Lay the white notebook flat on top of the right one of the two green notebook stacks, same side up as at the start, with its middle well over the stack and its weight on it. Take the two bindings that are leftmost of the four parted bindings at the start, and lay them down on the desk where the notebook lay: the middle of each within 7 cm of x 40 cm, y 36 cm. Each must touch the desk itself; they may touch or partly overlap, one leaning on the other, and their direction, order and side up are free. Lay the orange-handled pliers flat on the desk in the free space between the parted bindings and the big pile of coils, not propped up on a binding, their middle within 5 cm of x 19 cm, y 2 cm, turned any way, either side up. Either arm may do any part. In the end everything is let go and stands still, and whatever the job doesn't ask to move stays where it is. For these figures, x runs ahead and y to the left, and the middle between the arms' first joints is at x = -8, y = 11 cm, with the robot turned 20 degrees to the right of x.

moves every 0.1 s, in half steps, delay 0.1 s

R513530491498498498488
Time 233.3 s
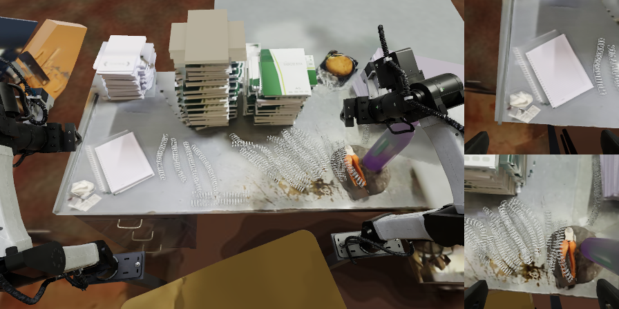C561 R586654363495588548600501509094 L391654346497588548600501505094

R528560483499496494488
R545594470497494492479
R553600469503490492484
R553600475509488493476
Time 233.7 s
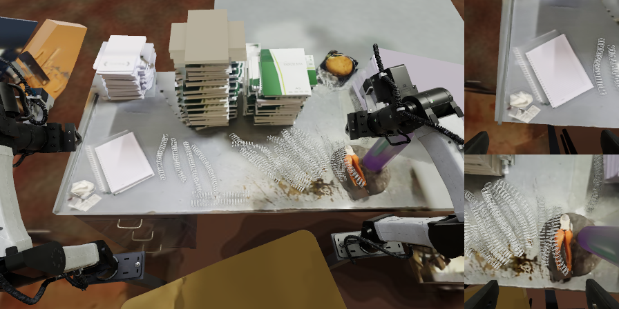C561 R592667358499591541600497508071 L391654346497588548600501505094

R550602481511484491484
R543600490511482491480
R543598494511482491487
R536590503513484493488
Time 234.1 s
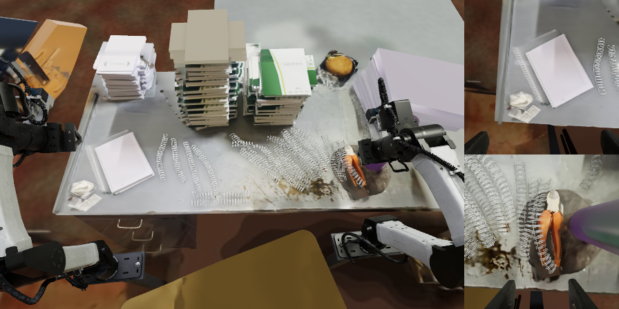C561 R603690350503593538599492511040 L391654346497588548600501505094

R533584509515484495494
R526574519516486498500
R522570522516488500500
R516558526516490500500
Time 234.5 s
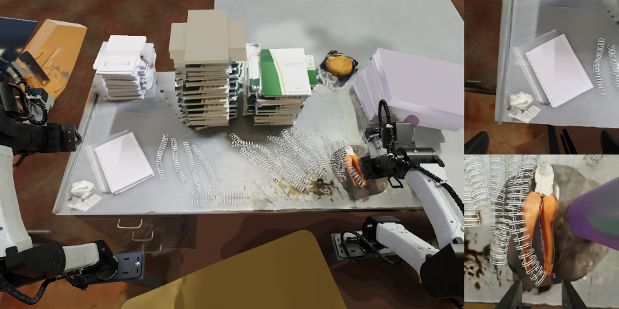C561 R609707348503593537599491514034 L391654346497588548600501505094

R513548527516490500500
R507522527516492500500
R504506524512492499500
R498496520510494501500
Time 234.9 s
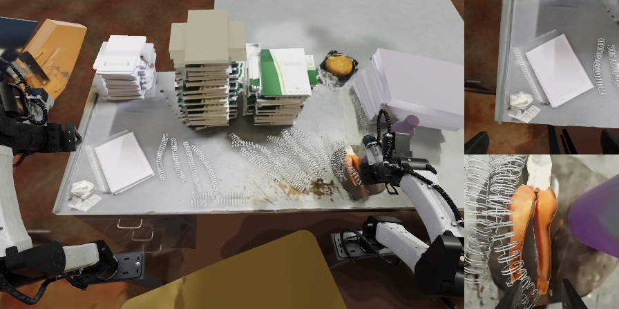C561 R611713349503591541598490515034 L391654346497588548600501505094

R499498514506496501500
R499498510504496500500
R499500506
R499500506
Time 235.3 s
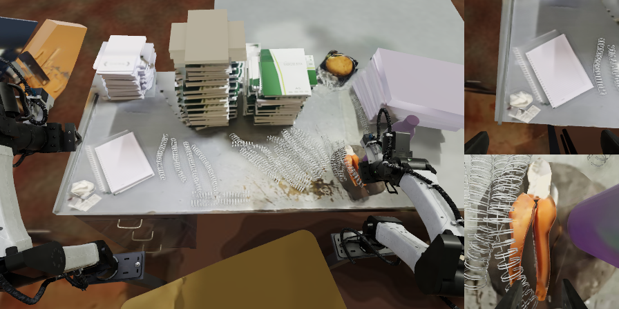C561 R611713350503591542598490516034 L391654346497588548600501505094

R499498506
R499500506
R499498506
R499498506
R499500506
R499500506
R499498506
R499500506
R499500506
R499500506
R499500506
R499500506
hold
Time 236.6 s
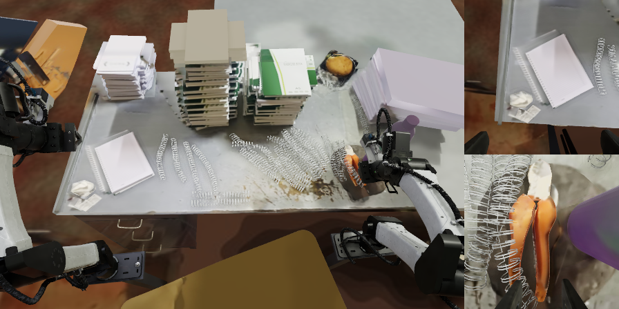C561 R611713351502591542598490517034 L391654346497588548600501505094

hold
hold
hold
hold
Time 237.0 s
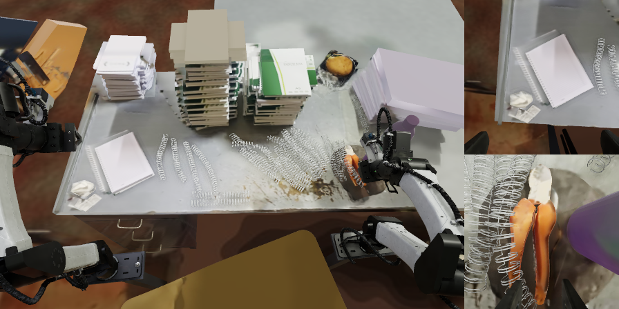C561 R610712351502590543598490518034 L391654346497588548600501505094

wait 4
R502516504
R503532510
R504542517
R504540524
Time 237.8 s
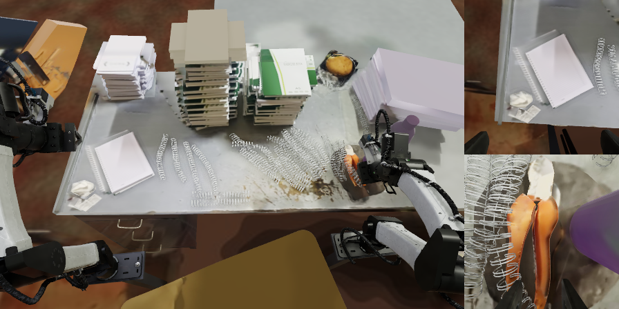C561 R611718351502591540598490517034 L391654346497588548600501505094

R503530530508498501500
R501526532508498499500
R501522532508498499500
R499522530508498499500
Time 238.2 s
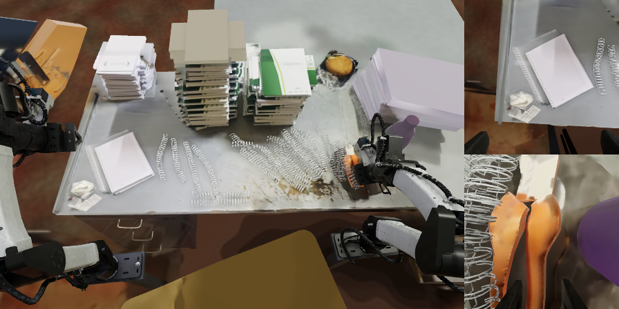C561 R611724354502591540598491517034 L391654346497588548600501505094

R500512524508498499500
R498504516506498499500
R499498512
R497498506
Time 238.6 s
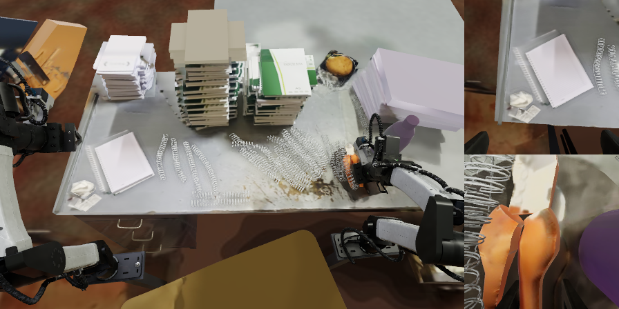C561 R611726356502590543598490517034 L391654346497588548600501505094

R498500504502498500472
R498498504502498500472
R500498504502498500487
R500498504500500500488
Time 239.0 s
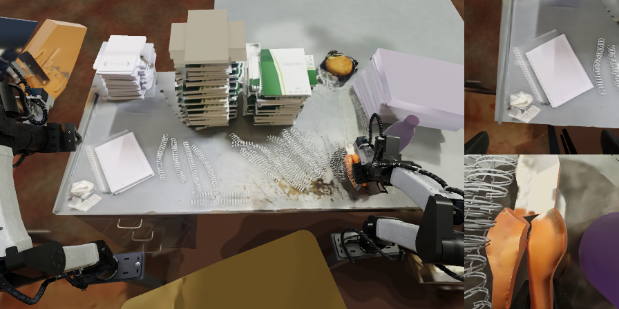C561 R611726356501590543598490518018 L391654346497588548600501505094

R498498502500500500488
R498498502
R498498502
R498498502
R506496505503490490490
R511492507504482482490
R519490508504474476490
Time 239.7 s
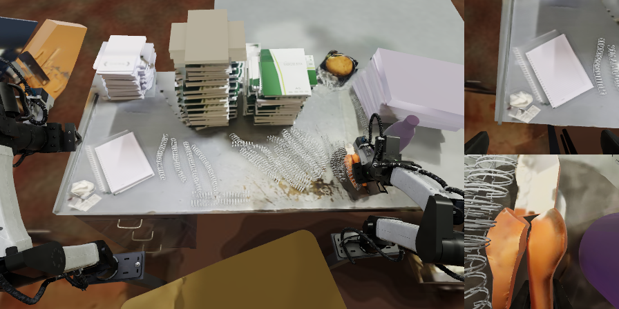C561 R611726357501590543597489521018 L391654346497588548600501505094

R523488510505470470490
R525480510507470469490
R527474511507470467490
R522448506507480475490
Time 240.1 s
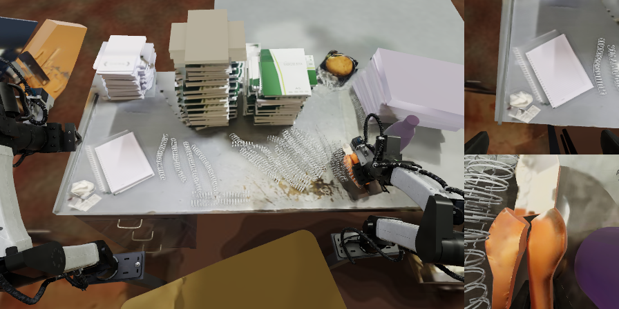C561 R612725358503589545592480533018 L391654346497588548600501505094

R514422503506488480490
R490396503505496486490
R471382507505498490490
R429396503503500492490
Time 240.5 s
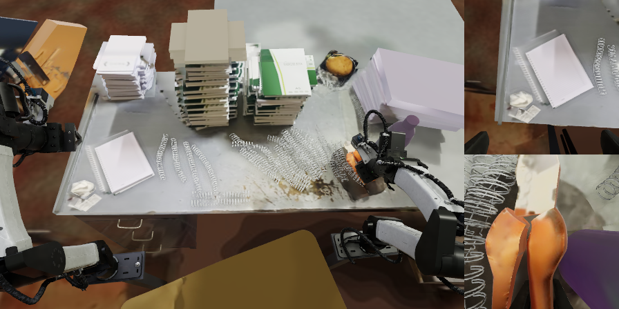C561 R612717358506588547587473540018 L391654346497588548600501505094

R402418492498508496490
R385438487496512500490
R389446489498522500490
R392456497498526504490 L497526526496494500500
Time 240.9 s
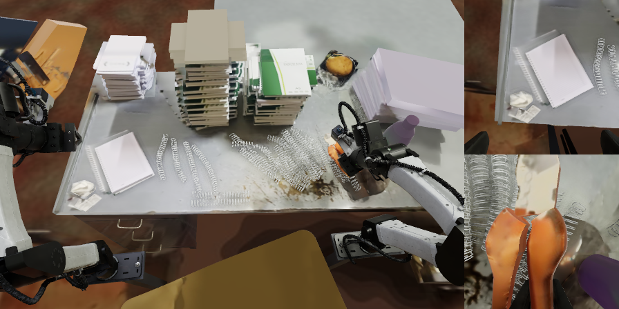C561 R589705358501589546582473550018 L391654346497588548600501505094

R389462501497528506490 L497552550494486497500
R387468505499526510490 L494582580490478497500
R381472506499524514490 L490598602488472497500
R377474506498522516490 L485596611492468499500
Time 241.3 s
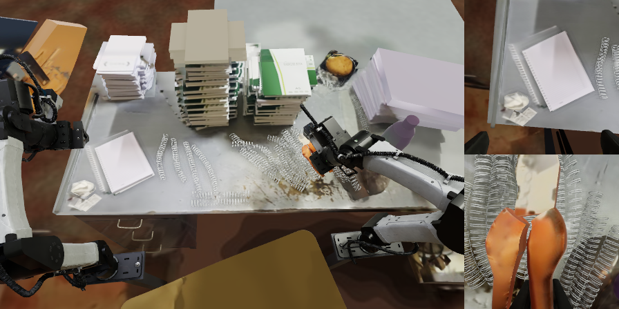C561 R570704357499591540584479550018 L392663352497591542600498510094

R373476506498520518490 L481594615494466499500
R367476505498518520490 L483592613496466500500
R363478503496516520490 L483592611496466502500
R359480502494514522490 L485592611496466502500
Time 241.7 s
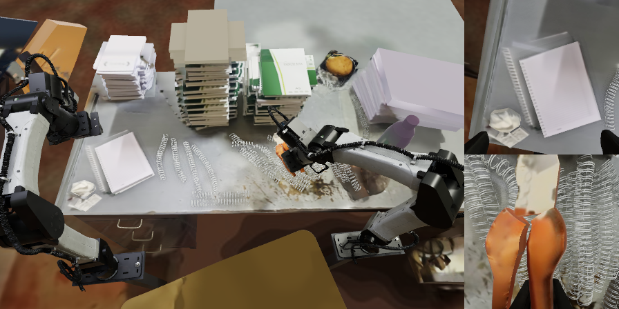C561 R545704358492593537587489547018 L390683370494595531597498525094

R359484500492510521490 L487586613496466502500
R372496498492510519490 L487578617500466502500
R380508494492508515490 L487576615500466502500
R396522494495508512490 L487578595500470502500
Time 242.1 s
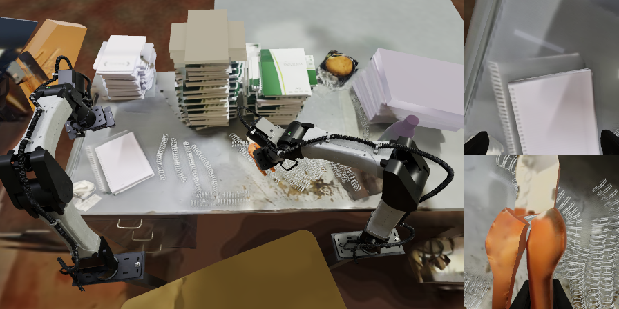C561 R526705358485593533588497547018 L389698384492597524593498538094

R406530497499508512490 L486582579500476502500
R417534502503508510490 L487580553500484504500
R419534508505508511490 L488574543502490504500
R420528512507506513490 L487564535504494504500
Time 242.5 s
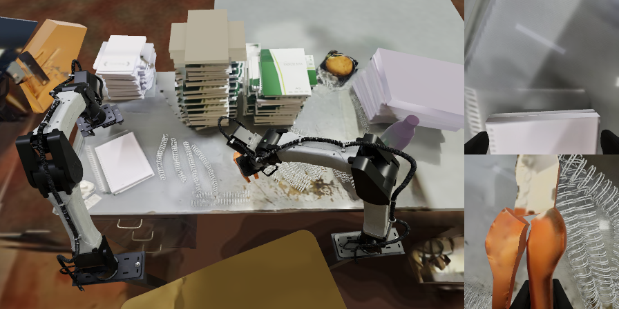C561 R514715356486595529589499546018 L387712394491597520588499547094

R424522513509506513490 L487560529506496505500
R443502510509506513490 L490546517502496504500
R457486512509506511490 L491536505
R469474513509506511490 L492526501498496504500
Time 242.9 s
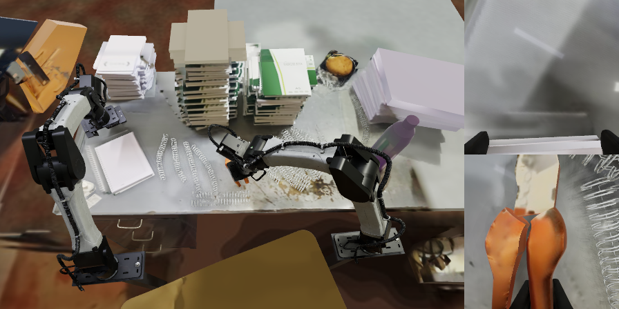C561 R507723356485595528589500545018 L387718399490597523588498547094

R473472513509504511490 L492520497498496504500
R475474512509504509490 L494520495496496504500
R477476510509504509490 L495520493496498504500
R479476510509504507490 L493520493496498504500
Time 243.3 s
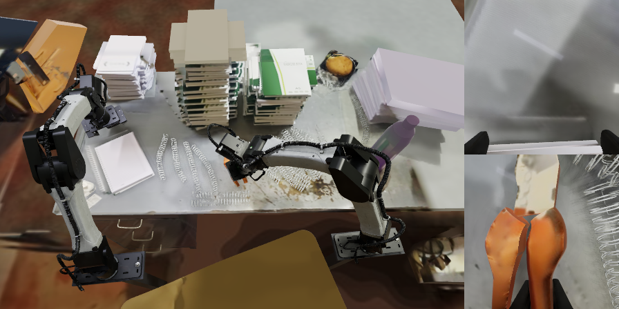C561 R507722356484594529589501545018 L387719399490596524588497548094

R479476510509504507490 L493520493496498504500
R479478510507504507490 L493520491494498503500
R479478510507504507490 L495520491494498503500
R479476510507504507490 L495518491494498503500
R479476508507504507490 L495520491494498503500
R479478508507504507490 L495518491494498503500
R479478510507504507490 L495518491494498503500
R479478508507504507490 L495518491494498503500
R479476508507504507490 L493518491494498503500
R479476508507504507490 L493518491494498503500
R479476510507504507490 L495518491494498503500
R479476510507504507490 L495518491494498503500
R479476508507504507490 L495518491494498503500
R479476508507504507490 L495518491494498503500
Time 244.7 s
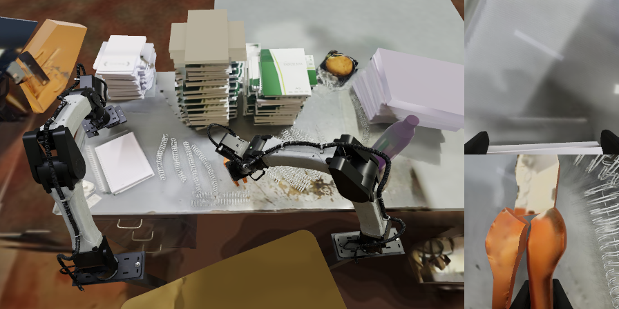C561 R506722357484594529589501545018 L386719399489596525588498548094

R479476510507504507490 L497518492494498503500
R479478510507504507490 L497518492494498501500
R479476508507504507490 L497516494
R479476508507504507490 L499512494
R479478510507504507490 L499512494
